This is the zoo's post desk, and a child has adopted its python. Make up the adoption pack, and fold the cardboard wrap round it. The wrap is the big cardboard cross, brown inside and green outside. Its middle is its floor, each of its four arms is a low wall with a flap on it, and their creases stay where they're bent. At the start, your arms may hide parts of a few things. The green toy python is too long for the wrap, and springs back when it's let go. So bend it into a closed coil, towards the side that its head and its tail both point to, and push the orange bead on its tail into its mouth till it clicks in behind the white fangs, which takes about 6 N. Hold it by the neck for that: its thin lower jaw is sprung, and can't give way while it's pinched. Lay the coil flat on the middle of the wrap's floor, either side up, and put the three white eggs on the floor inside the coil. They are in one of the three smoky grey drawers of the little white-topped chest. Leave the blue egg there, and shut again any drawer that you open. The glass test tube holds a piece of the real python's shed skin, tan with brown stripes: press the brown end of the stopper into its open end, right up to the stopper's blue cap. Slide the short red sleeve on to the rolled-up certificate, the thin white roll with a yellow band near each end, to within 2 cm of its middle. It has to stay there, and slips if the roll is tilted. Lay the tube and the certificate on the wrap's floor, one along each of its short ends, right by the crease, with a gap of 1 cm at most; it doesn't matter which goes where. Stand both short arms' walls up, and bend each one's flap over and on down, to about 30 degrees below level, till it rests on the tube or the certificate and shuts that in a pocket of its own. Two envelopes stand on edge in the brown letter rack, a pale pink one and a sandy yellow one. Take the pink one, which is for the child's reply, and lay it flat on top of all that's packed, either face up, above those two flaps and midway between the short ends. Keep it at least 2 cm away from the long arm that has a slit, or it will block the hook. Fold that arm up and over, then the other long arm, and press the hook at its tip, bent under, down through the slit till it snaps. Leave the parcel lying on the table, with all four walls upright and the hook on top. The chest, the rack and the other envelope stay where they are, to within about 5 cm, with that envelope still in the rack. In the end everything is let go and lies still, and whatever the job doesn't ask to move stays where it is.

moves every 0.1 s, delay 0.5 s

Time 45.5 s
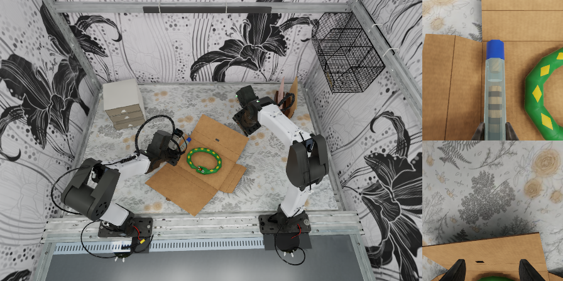C560 R544708389496595532561528426053 L471728368535577554585498447019

R593524481497525469500
R588526483497524469500
R569525486496519474500
R552521487495514479500
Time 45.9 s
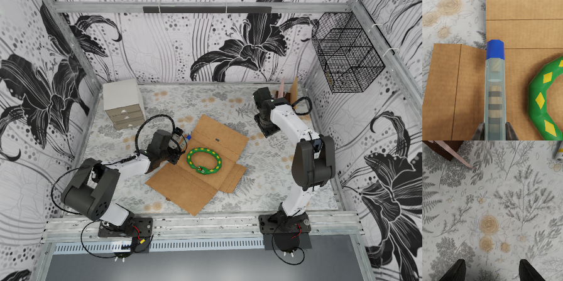C560 R572710389526592529544515412053 L471726370535575557585500448019

R531512489495508484500
R519507489496505487500
R512506489495503489500
R510507488494503490500
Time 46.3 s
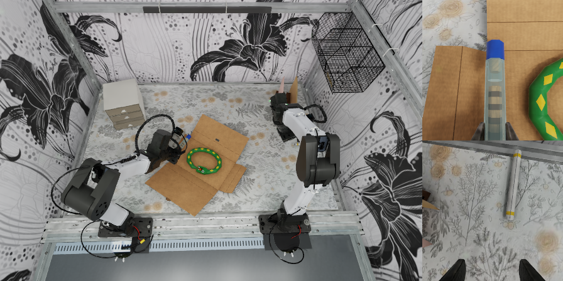C560 R596715386548585520526508404053 L471726370535574557585500448019

R509508487494503491500
R509508487493503491500
R508507487494502492500
R507503490496502493500
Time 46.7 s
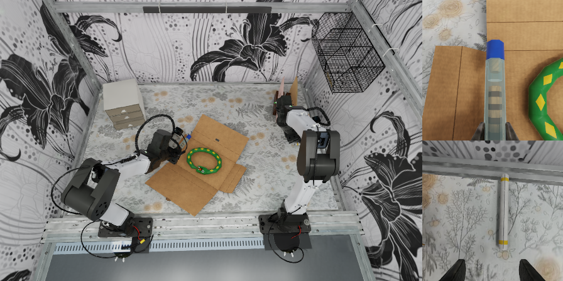C560 R606719387558580515517507402053 L471726370535574557585500448019

R505499493497501495500
R503497498499501497500
hold
hold
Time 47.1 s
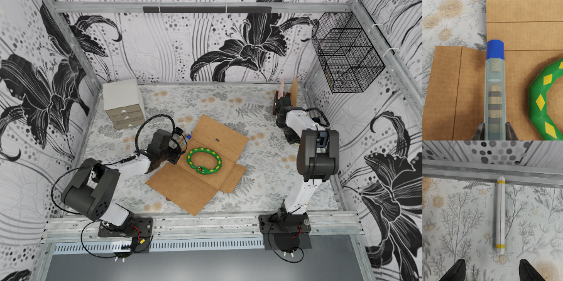C560 R608720385561578513516504401053 L471726370535574557585500448019

R499499502
R498499502
R499499502
R499499503
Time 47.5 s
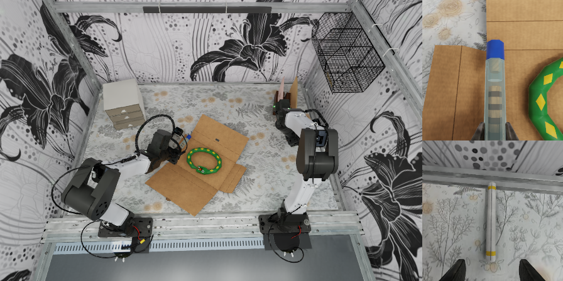C560 R610721383566575510514501401053 L471726370535574557585500448019

R499499503
R499499503
R499500502
hold
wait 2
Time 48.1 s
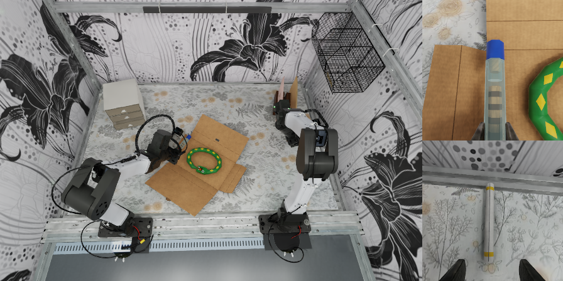C560 R610721383566575509514500401053 L471726370535574557585500448019

L500501500
L500504500
L501509500
L501513500
L501513500
L500513500
L499511499
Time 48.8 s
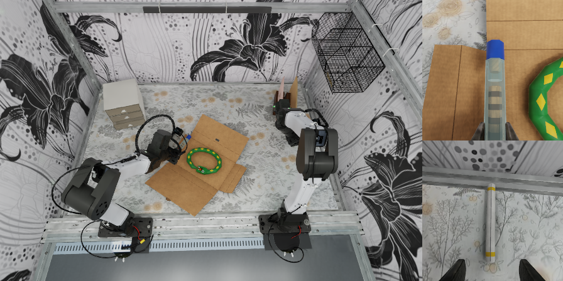C560 R610721383566575509514500401053 L471727370535574557585500448019

L499508499
L499504499
L499503499
L499502498
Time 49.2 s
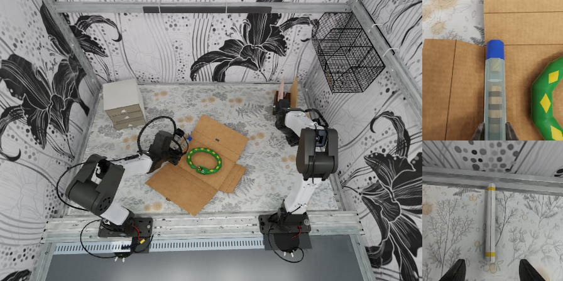C560 R610721383566575509514500401053 L472730370535576556585500447019

L499503497
L498504497
L498504497
L498503498499499500514
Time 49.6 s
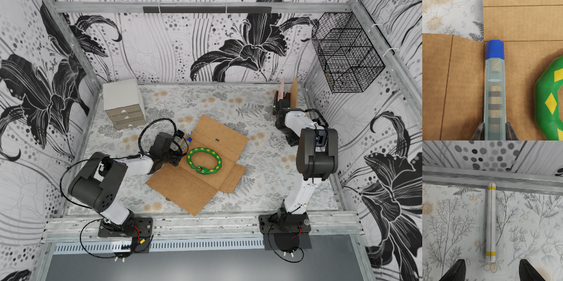C560 R610721383566575510514500401053 L472732370535575556585500447019

L499501499500499500510
L500500500500499500509
hold
L499502498
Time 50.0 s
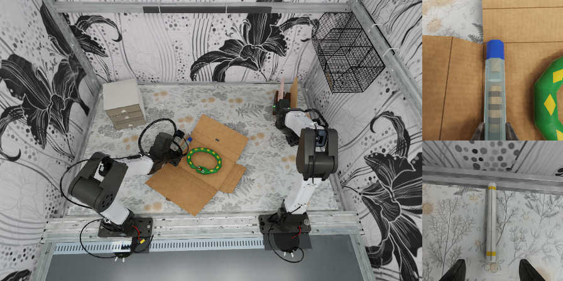C560 R610721383566575510514501401053 L472732370535575557585500447019

L499502498
L499499498
L499496498500500500500
L498487497502501498500
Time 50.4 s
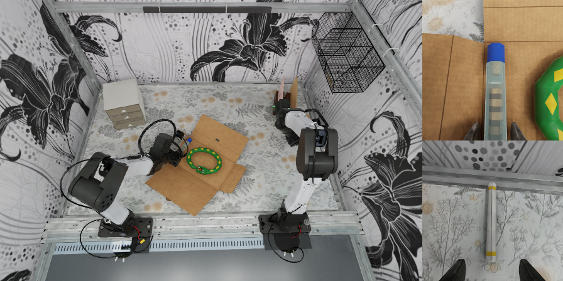C560 R610721383566575510514501401053 L472732370535574557585500448029

L497478496505502497500
L488470493505508497507
L479467492504514498507
L458475491500522501518
L445486486496530503515
L442494484494533504514
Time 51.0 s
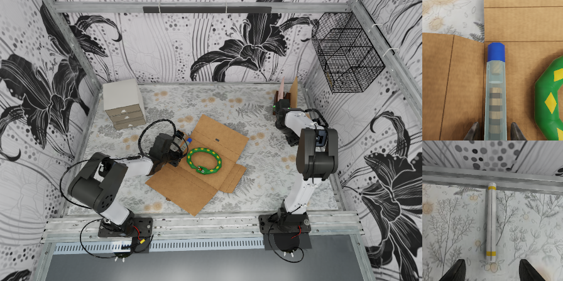C560 R610721383566575510514501401053 L472732370535574557585500448029

L449493485494535502507
L469495486495531500500
L483498486496524499500
L500497484497518497500
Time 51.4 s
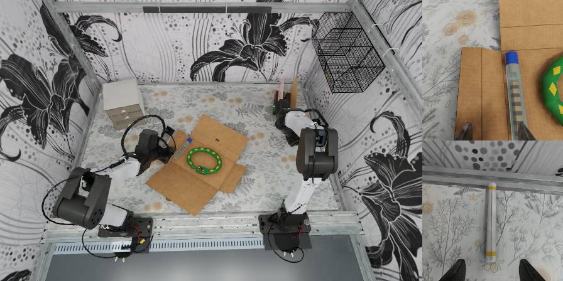C560 R610721383566575510514501401053 L460722370540570559582502443045

L507495487499512496500
L508493492500508496500
L505493495500505496500
L505493496500504496500
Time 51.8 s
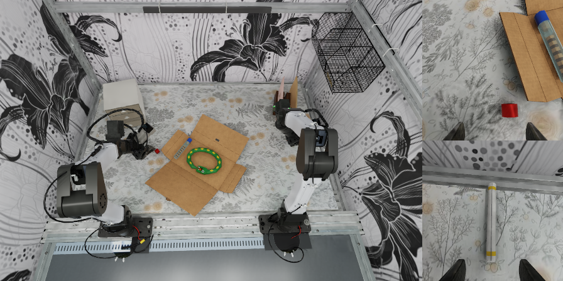C560 R610721383566575510514501401053 L439721371546576547569503428055

L504493497500503496500
L504493499500502497500
L502494500
L501496500
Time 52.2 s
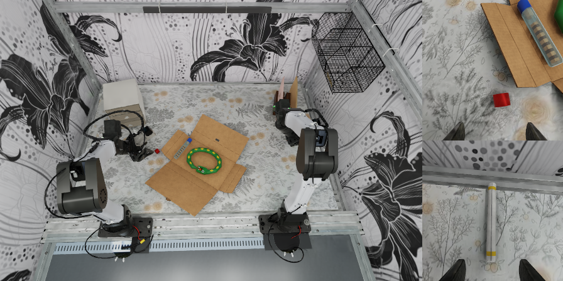C560 R610721383566575510514501401053 L439722368550576541561502421055

L500498500
hold
hold
hold
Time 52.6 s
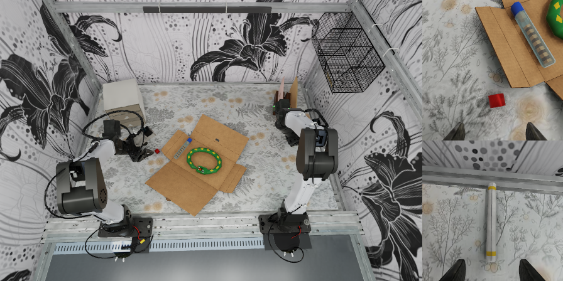C560 R610721383566575510514501401053 L440721367553575539559500419055

R503504502 L502503506501496500500
R506508503 L505506511502492500500
R512518505 L511516515503487500500
R517526505 L516528515502483501500
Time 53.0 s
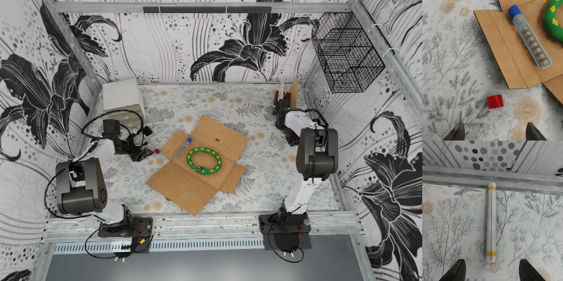C560 R610721383566575510514501401053 L440720367554575538559499419055

R517531502500500500492 L513534511501484501494
R514534498499500500492 L506533513502485502494
R508526498500500500490 L499527511501489502494
R504518499500500500495 L495521508501492502500
R503510498 L495512506502495502500
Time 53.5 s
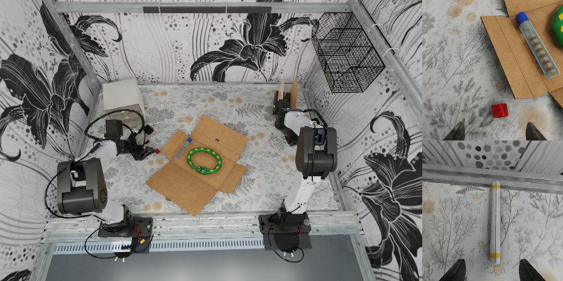C560 R610723385566575510515501401053 L442721369553573542562500421055

R503506497 L497509503501496502500
R503505495 L498508501501497502500
R503505493 L498508500500497502500
R503505493 L497509499500497502500
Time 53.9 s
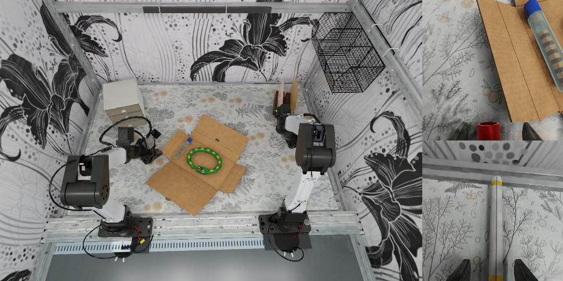C560 R614732386566575510515500401042 L447731370549574546569499428049

R503505493 L497509499499497502500
R503504494498500500460 L497508499499498502460
R502502496499500500460 L498506499499499502460
R501501498500500500482 L499503499500499501472
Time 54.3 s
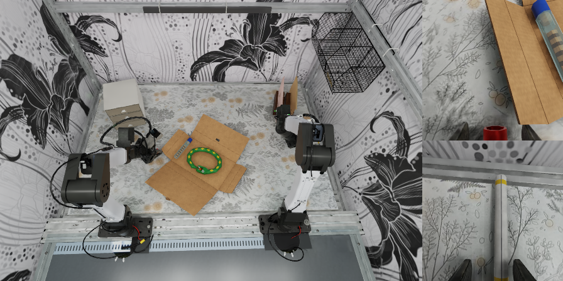C560 R614733387566574511515501401041 L447731371548573548571500429048

R500501498500500501489 L500503498499500501481
R500501498500500501489 L499503498499500501481
R500501498500500501489 L499503497498500501481
R499495498499500500490 L499498495
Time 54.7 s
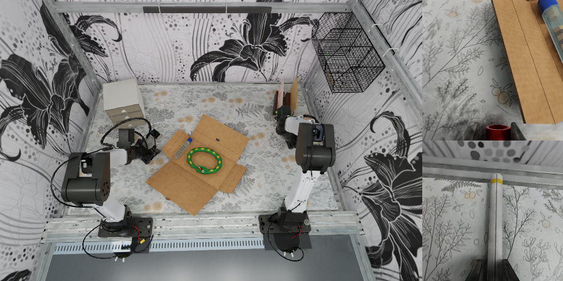C560 R614734385566575510515500401016 L446733372546574549572501431024

R498490498499499500490 L499493493496500500490
R490481492497492495490 L502474491496501500490
R483472487496484490490 L505455491497503500490
R469470476495473482490 L523446491503514500490
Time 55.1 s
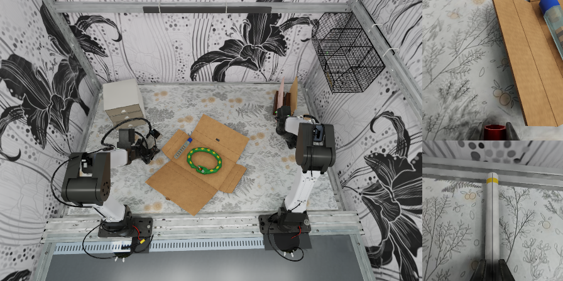C560 R614734386566574510515500401013 L446733372546573550572502431020

R460467477496464476490 L541447488508524499490
R456468476497460472490 L562468475508536499490
R457469477498459470490 L575483466507544498490
R458469477499460470490 L581488465508548498490
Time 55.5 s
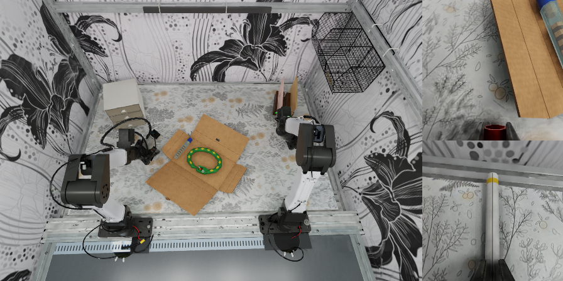C560 R614734383566574510518497402013 L446731370545576547573499431020

R457469476500460470490 L583487467510550497490
R457470475500461471490 L582488468511550496490
R456471472499461471490 L581487467510550495490
R456473470499462471490 L581487466510550495490
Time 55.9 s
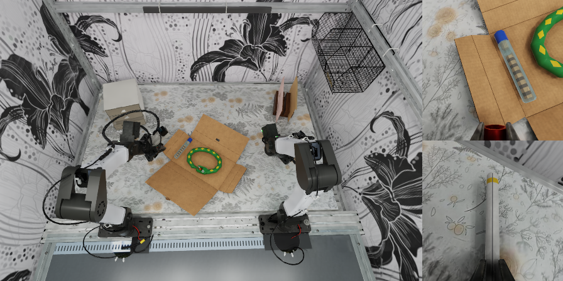C560 R602731370570566525547483413013 L455720368551574543560505420020

R458474466498462471490 L580487465509550495490
R460476463497463471490 L577487465508549495490
R462477461497464472490 L572488465507547495490
R461476461498464472490 L554489471504537496490
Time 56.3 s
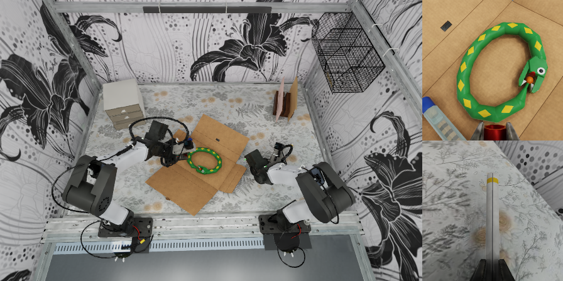C560 R585727356563549560577460451013 L485720356566574513507511401020

R457475463498463473490 L537490476502528496490
R457476464498464476490 L517490483499517497490
R458479464496465477490 L505490491498509497490
R468483472497473481490 L501490493497505497490
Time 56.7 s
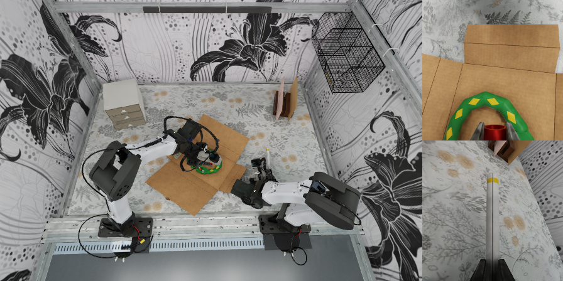C560 R568724343540540583577437493013 L512719348566574487458521412020

R477486479498481485490 L502490494496504496490
R488489489499490491490 L503489495496503496490
R493490495500495495490 L503489496496503496490
R495490497500497497490 L503491497497502496490
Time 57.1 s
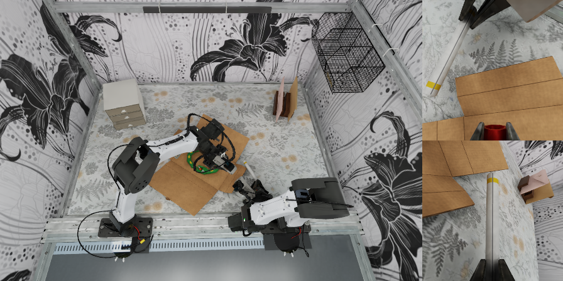C560 R553720330509536593554420526013 L525719343561575474436526427020

R495490497501497499490 L502494499498501497490
R494490498 L500498500
R494490498
R495492498
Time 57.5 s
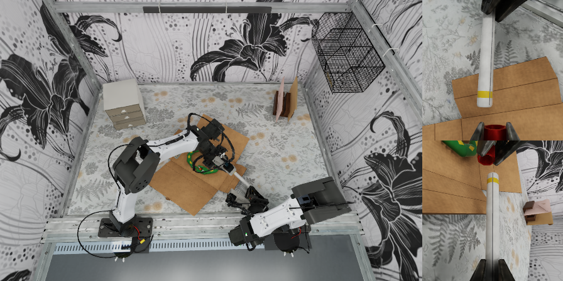C560 R547719324497538592536414537013 L525719342560574472435526429020

R497494499
R499496500
R499498501
R498498501
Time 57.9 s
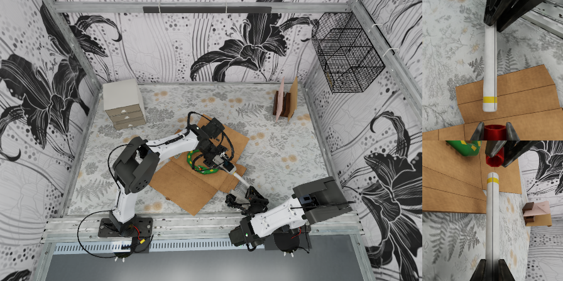C560 R547718324496539592534414538013 L526717342562572469434526429020

R498499500
R498499500
hold
hold
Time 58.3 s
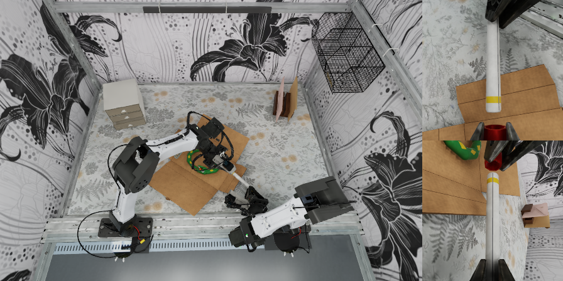C560 R547717323495539592533414538013 L526717342562572469434526429020

hold
hold
hold
L502500499
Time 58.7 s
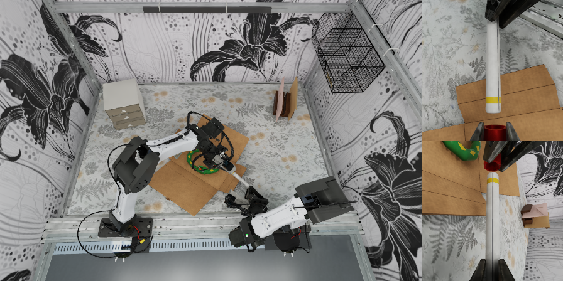C560 R546716323495538592533414538013 L526717342562572469434526429020

L504499498
L505499497
L506499496
L505499497
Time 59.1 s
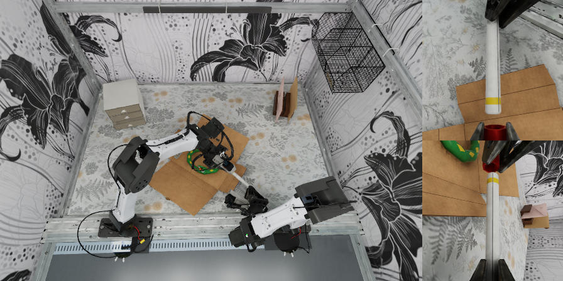C560 R546716323495538592534414537013 L526717342562572469434526429020

L504499499
L504499499
L504499500
L505499499
L506499498
L505500498
L504501498
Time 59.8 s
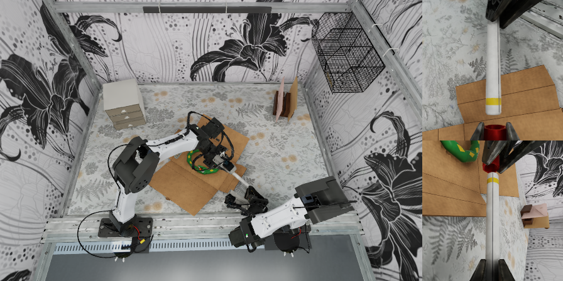C560 R546716323494538592534414537013 L526717342562572469435526429020

L503501498
L503501498
hold
hold
hold
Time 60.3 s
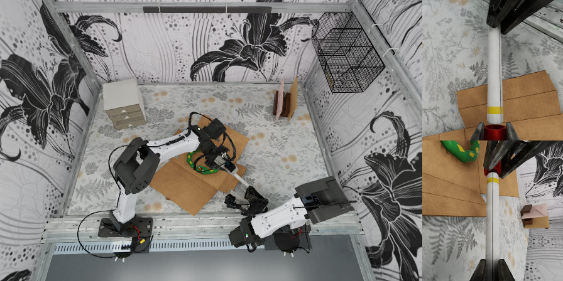C560 R546716323494538592534414537013 L528716341562572469435526429020

hold
L498501502
L496500504
L495501504
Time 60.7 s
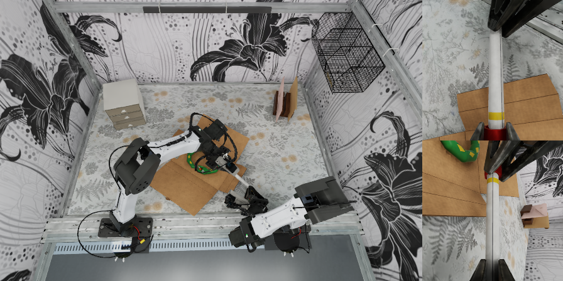C560 R546716323495538592534414537013 L528716340562572469435526429020

L495501502
L495501502
L495501502
L495501502
L495501502
L495501502
L496501501
L497501499
L498501497
L499501498
L499501498
